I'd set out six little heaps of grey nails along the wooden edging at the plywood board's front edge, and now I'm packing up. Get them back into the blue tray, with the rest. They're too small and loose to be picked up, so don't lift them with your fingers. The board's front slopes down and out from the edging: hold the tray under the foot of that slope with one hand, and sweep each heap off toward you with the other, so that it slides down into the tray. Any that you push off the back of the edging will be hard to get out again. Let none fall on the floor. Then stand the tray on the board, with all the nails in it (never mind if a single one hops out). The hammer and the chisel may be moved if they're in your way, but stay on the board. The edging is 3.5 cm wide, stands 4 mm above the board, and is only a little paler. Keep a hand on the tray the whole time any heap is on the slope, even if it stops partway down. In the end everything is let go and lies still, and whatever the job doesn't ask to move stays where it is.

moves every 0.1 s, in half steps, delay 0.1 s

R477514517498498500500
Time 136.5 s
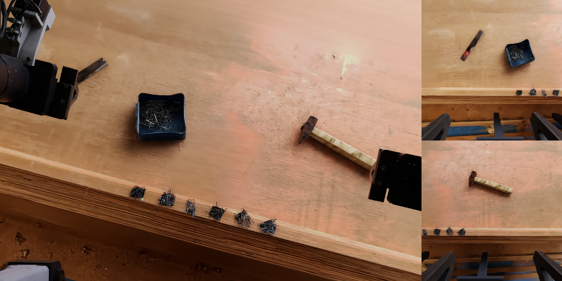C565 R587644304512589544597499477092 L453642336513588546597498476092

R453528533498496498500
R423548555496494499491
R411556570497498496491
R407558581499502496489
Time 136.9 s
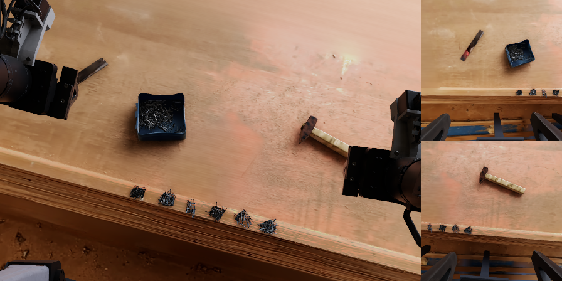C565 R578649308508591542599499484088 L453642336513588546597498476092

R407562591499504496493
R408564595499508496490
R404564596501508496493
R402562594501506496491
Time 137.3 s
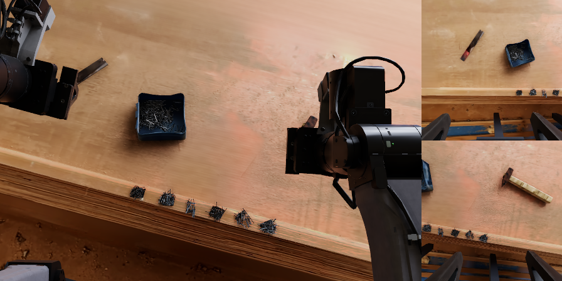C565 R559659319506593537600497493075 L453642336513588546597498476092

R402562594501506496493
R400556596503504495490
R397548601507502497493
R395544601507502497491
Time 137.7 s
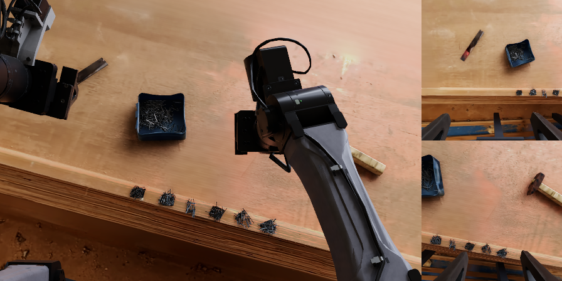C565 R538675334507595531600493499061 L453642336513588546597498476092

R395546599506500497494
R392552598504500497491
R393556592501498496493
R400568586499498496489
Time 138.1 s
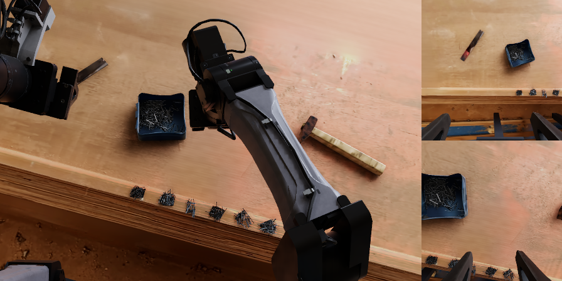C565 R519685349506595532600493504050 L453642336513588546597498476092

R411580578495498495492
R449592554493502493492
R482600536490504492495
R507584515490506492495
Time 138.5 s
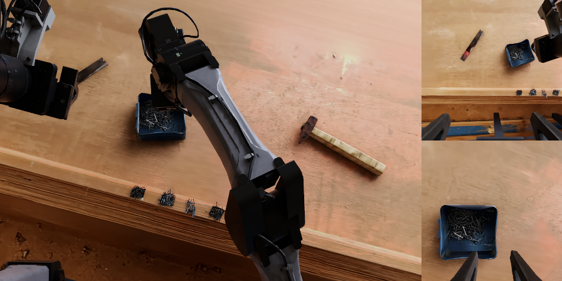C565 R503695364503594534600494508039 L453642336513588546597498476092

R509560517497504494500
R505530517
R505514517504504499500
R510516508
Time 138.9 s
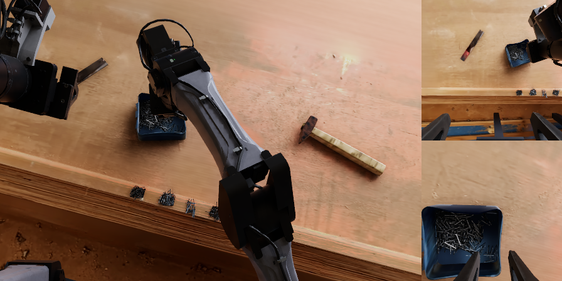C565 R503706364505595530599492508035 L453642336513588546597498476092

R511516506
R511516504
R513516504499504496500
R511516504
R511516502
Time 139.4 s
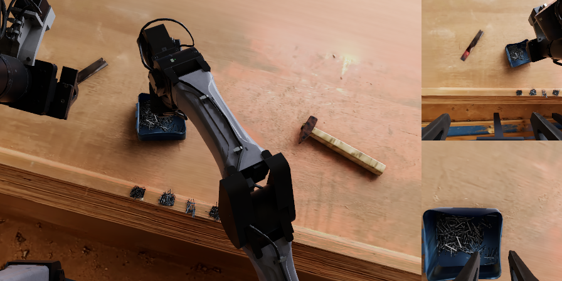C565 R503706365505595531599492508035 L453642336513588546597498476092

R506514499
R504508497
hold
hold
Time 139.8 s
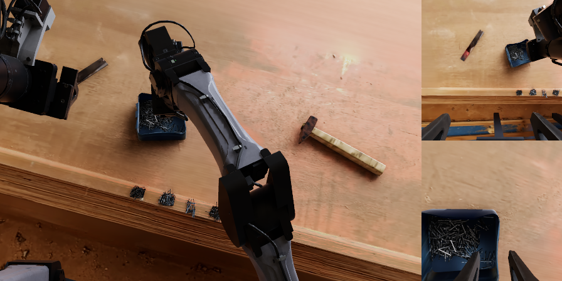C565 R504708365507595530599491507035 L453642336513588546597498476092

hold
hold
R505518507499502504500
R513536516500504508500
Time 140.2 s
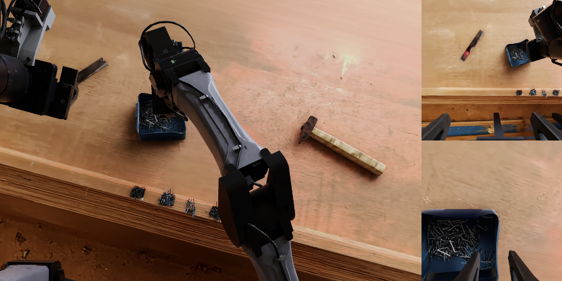C565 R504708365507595530599491507035 L453642336513588546597498476092

R514544518500504508489
R507544517500502508489
R492528514500500508486
R483514507500496508491
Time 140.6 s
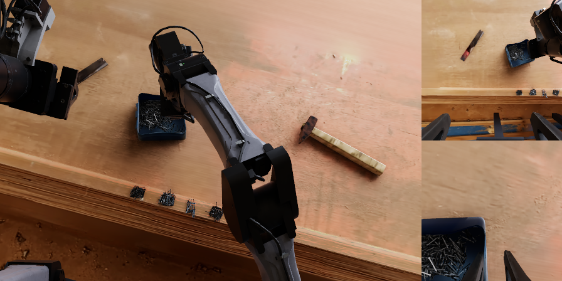C565 R508714367508595530600491503023 L453642336513588546597498476092

R484508503499496506488
R488504502499496506492
R488502502499496504494
R490504502
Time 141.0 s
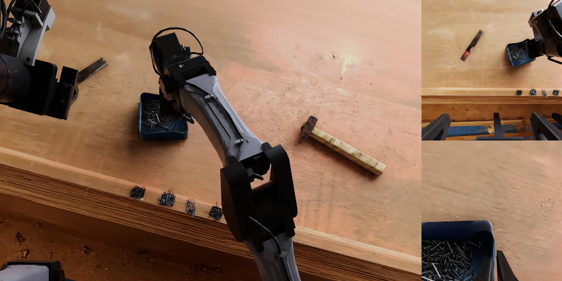C565 R507716368506595530600492503007 L453642336513588546597498476092

R490504502499496504495
R492504501
R492494500
R491486498
R491458494
R490432488
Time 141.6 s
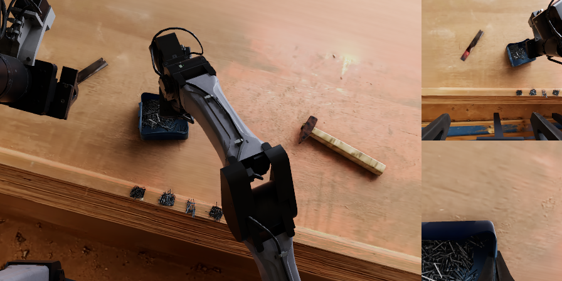C565 R507716368506595530600493503003 L453642336513588546597498476092

R493412454498500502498
R497396421501504504498
R512400380503508504498
R510392360509510506498
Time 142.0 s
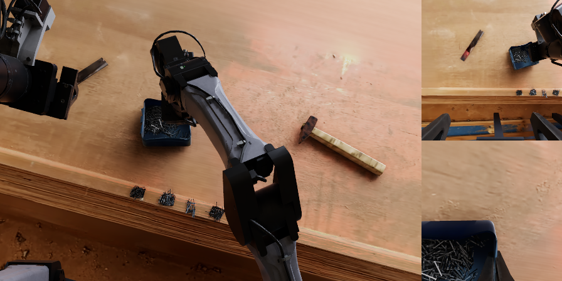C565 R510714360509597524600490502003 L453642336513588546597498476092

R506402360518512511498 L512508498498498498500
R503416375523516512498 L522516496494494499500
R506432381523518512498 L543532492489490498490
R506440381523520512498 L555542490485484499490
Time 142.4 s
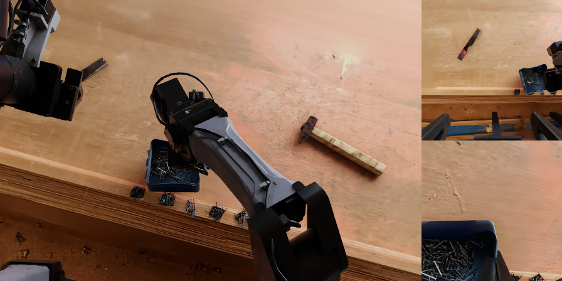C565 R515707332512597521599488497003 L456643336514589544597497476090

R509446376521520512498 L571556487481474497484
R510448372518520511498 L581562487479466496488
R512450371518522511498 L595576488475460495481
R517456366516522509498 L602584491473454495487
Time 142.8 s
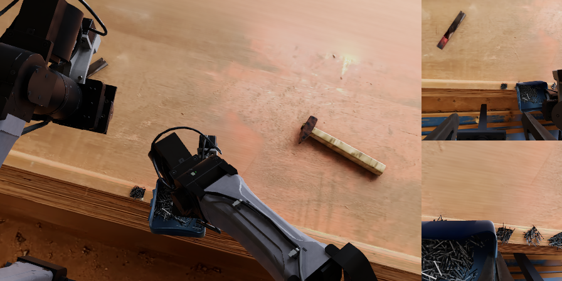C565 R518705308514596523599489490003 L470652332513593534598493481069

R523474361512522508498 L608590490471450495480
R528488356509524506498 L610588487473448495486
R526536377505522503498 L612588487473448495481
R522576402502520502498 L613588485473448495487
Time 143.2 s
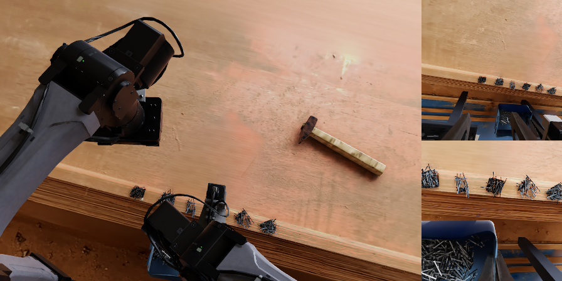C565 R520704286512595528598493484003 L489667328510598518599490499044

R514606444504516501498 L617590482470450493482
R494618477509514506498 L622590477470454491488
R477606506512510512498 L629584469472458491486
R467590520514506518498 L634578466476464490491
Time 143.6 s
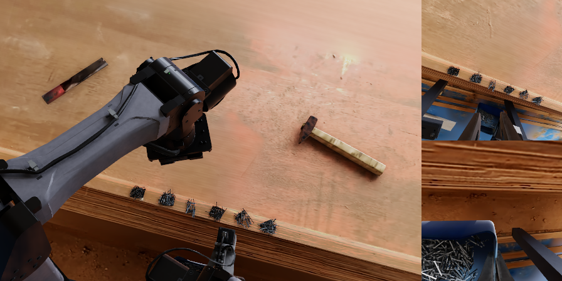C565 R526724273520595523596485478003 L507683325507600505598492520022

R462560527514502520498 L640566463482470491492
R462542527514500518498 L641562461486474490500
R468518524511500514498 L635554460492480491500
R475502519510500510498 L624552458495486495500
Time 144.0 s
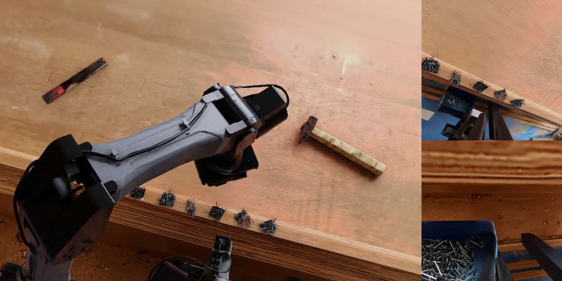C565 R524736274517595525597489476003 L528695320510600498595492531013

R484494513507500507498 L605542464497488496500
R492492510505500503498 L590536469498490498500
R495492507 L563528476498492500500
R499492504 L548522483498494500500
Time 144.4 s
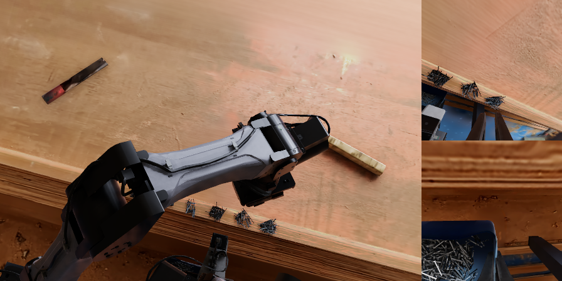C565 R522737275513595527597493476003 L545703314512599497593490534013

R499492504 L524512487496494503500
R499492504 L513508491
R496492503 L505504493
R496494503 L500506492
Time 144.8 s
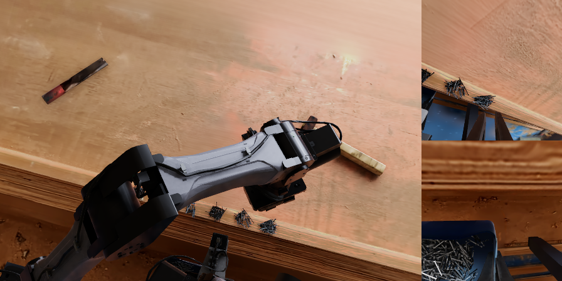C565 R522737275514595528597493476003 L549704313513599498593489536013

R496494503 L500506492
R496494503 L498508490
R496494501 L496506491
R498496500 L494504491
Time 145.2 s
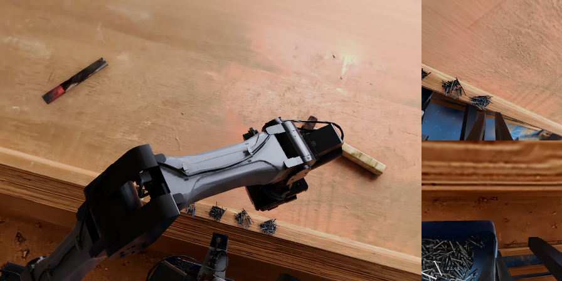C565 R522736275513595528597493476003 L550705313513599498592488537013

L493502493
L493500495
L493500495
L495500497
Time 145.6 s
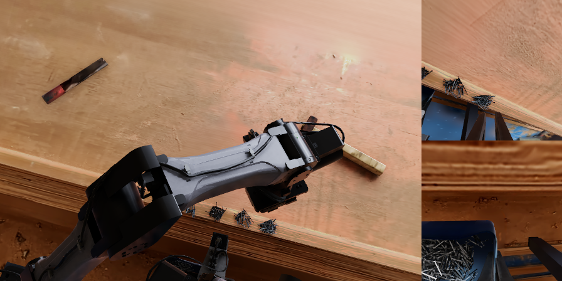C565 R522736275514595528597493476003 L550705312512599497592490537013

hold
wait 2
R517500503
R535500503
R564500504 L499512494506500501500
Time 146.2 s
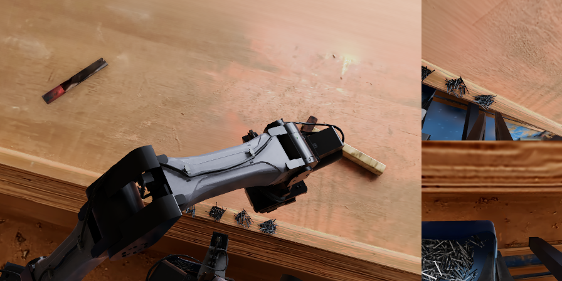C565 R522735276513595528597494475003 L549705312511599496593491537012

R589506499 L500524490511500502500
R567508498500492498498 L500524490511500502500
R560508503500488500498 L504526497515500501500
R558508507500486502498 L507528507520498498500
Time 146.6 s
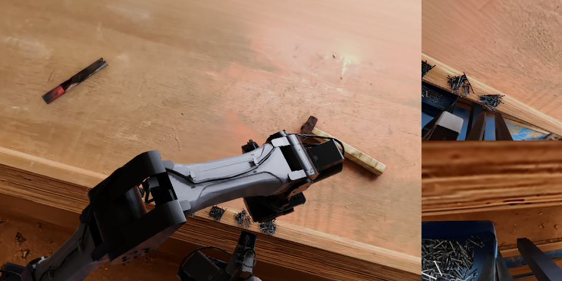C565 R535735276516595527595492470003 L549708308508600496593494536012

R567508508501488504498 L504532509520498500500
R570510505499486504498 L504534511518498499500
R564510504499482504498 L509530517518498497500
R556510506499480506498 L508532521516496497500
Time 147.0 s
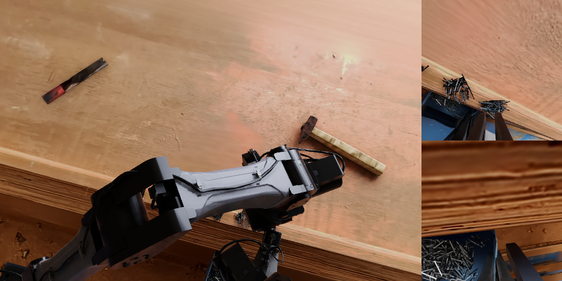C565 R549734277518595527594491467003 L549713306507600500594494535012

R527510503499478506498 L506526521514496497500
R515510503499476506498 L505526517512498498500
R511510504500478508498 L501528516510498498500
R517510503502484510498 L501528516508498500500
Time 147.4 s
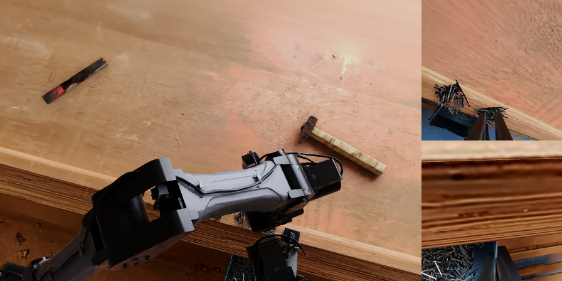C565 R558735277519595526595490469003 L549715307508600502593492535012

R513508504502484510498 L501526516508498500500
R503508506504482509498 L501522516508498500500
R499508504504482509498 L501516516508500499500
R496510503504484509498 L499514515508500500500
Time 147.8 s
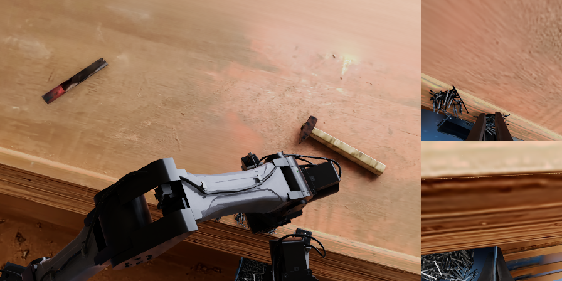C565 R562735277518595525595490469003 L549717307508600502593492536012

R498510502504486509498 L499514515508500500500
R498508502504486509498 L499514515508500500500
R497508505506486509498 L499512515508500500500
R491508506506486509498 L498512513506500501500
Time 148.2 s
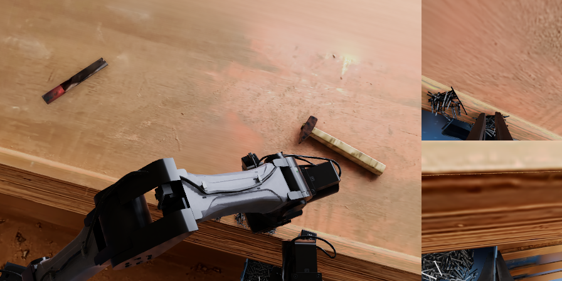C565 R566735276518595525595490470003 L550718307508600503593491536012

R485510505506486509498 L496512509
R483508507506488509498 L497510505
R481508508506490509498 L498506502
R483506509508492509498 L496506503
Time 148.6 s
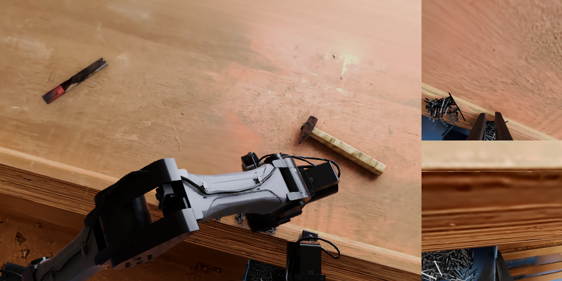C565 R566735276518595524596489473003 L550718308508600506593490536012

R483506509506492509498 L494506501
R486506511506492509498 L494506501
R488502512507494507498 L494506501
R494502509505498503498 L494506501
